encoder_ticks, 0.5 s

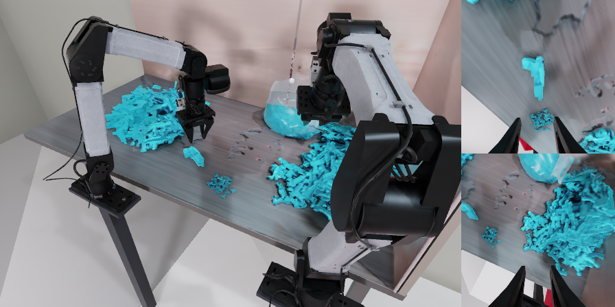R joints 25 71 82 -71 0 0, 258 -189 268, 44 21 -87, 42 -91 -1, 33. L joints -32 99 77 -70 0 -94, 258 150 107, -2 2 -100, 88 -48 -3, 42. Camera -314 -297 602, 68 39 -62, 50 -87 0
2332,2855,2977,1238,2048,2048,33,1685,3171,2920,1256,2048,984,42

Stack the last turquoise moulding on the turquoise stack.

2332,2855,2977,1238,2048,2048,34,1684,3158,2929,1249,2048,979,43
